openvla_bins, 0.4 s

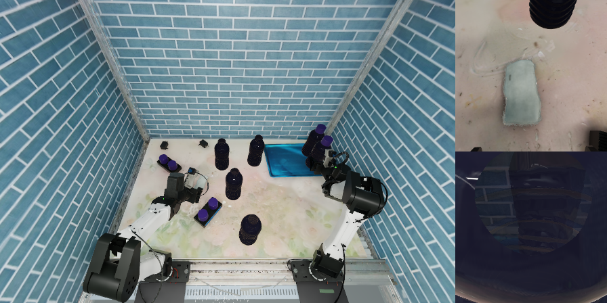R 493 38 1013, -10 -65 76, 99 -5 9, 73. L -157 172 881, 29 -8 95, 92 29 -26, 72. Camera 882, 2 -65 -76

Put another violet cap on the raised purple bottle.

128 132 133 128 129 129 94 121 130 135 130 126 124 195
